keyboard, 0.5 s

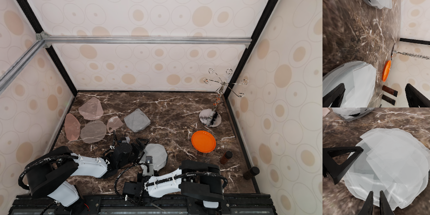R -49 850 276, -2 62 79, 100 3 -1, 8. L -73 817 381, 60 47 65, 32 -88 34, 94. Camera 893, 1 78 63, 100 -2 0

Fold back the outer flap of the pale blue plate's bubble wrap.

R> x1 L> d25 r6 w25
